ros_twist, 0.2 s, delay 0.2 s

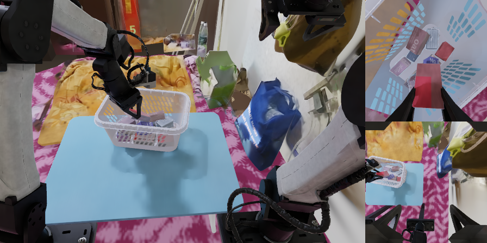R 269 -271 410, 45 1 -89, 0 -100 0, 94. L 374 74 124, 4 -29 -96, -81 -57 14, 42. Camera -166 -11 576, 73 -10 -67, -9 -99 5

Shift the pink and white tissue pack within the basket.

right_twist: {linear: {x: 0.000, y: 0.000, z: 0.000}, angular: {x: 0.00, y: 0.00, z: 0.00}}
right_gripper: {position: 0.094}
left_twist: {linear: {x: 0.043, y: 0.031, z: -0.091}, angular: {x: 0.05, y: -0.34, z: 1.27}}
left_gripper: {position: 0.040}
